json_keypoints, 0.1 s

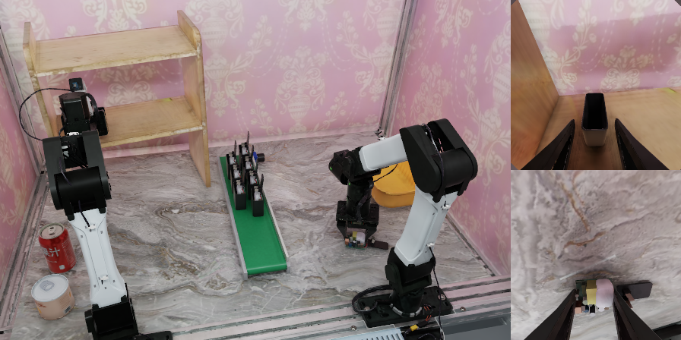R 221 -276 19, 2 -8 -100, -41 -91 6, 50. L 560 374 258, 98 5 -19, 6 -100 0, 56. Camera -587 152 852, 80 -16 -58, -20 -98 0
{"right": {"points": [218.5, -266.0, 138.8, 235.7, -244.0, 17.0, 207.0, -307.3, 21.4]}, "left": {"points": [442.7, 367.7, 281.2, 562.3, 336.4, 258.0, 558.1, 411.9, 257.8]}}

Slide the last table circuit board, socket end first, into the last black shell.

{"right": {"points": [220.7, -264.9, 138.4, 242.3, -236.2, 16.3, 207.3, -313.1, 21.4]}, "left": {"points": [442.6, 367.9, 281.0, 562.2, 336.5, 257.7, 558.0, 412.2, 257.5]}}
